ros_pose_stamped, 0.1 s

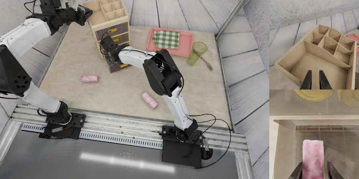R 388 119 51, 49 30 -82, 53 -85 1, 43. L 486 230 289, 82 -44 -35, -48 -88 -2, 13. Camera -102 -77 708, 42 6 -91, 14 -99 0
right_pose: {position: {x: 0.3882, y: 0.1195, z: 0.0515}, orientation: {x: -0.915, y: -0.265, z: -0.292, w: 0.081}}
right_gripper: {position: 0.0432}
left_pose: {position: {x: 0.4857, y: 0.2303, z: 0.2892}, orientation: {x: 0.796, y: -0.209, z: 0.553, w: 0.133}}
left_gripper: {position: 0.0126}

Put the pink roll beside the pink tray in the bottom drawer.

right_pose: {position: {x: 0.3634, y: 0.1038, z: 0.0955}, orientation: {x: -0.917, y: -0.267, z: -0.286, w: 0.074}}
right_gripper: {position: 0.0440}
left_pose: {position: {x: 0.4849, y: 0.2322, z: 0.2715}, orientation: {x: 0.811, y: -0.201, z: 0.532, w: 0.136}}
left_gripper: {position: 0.0119}
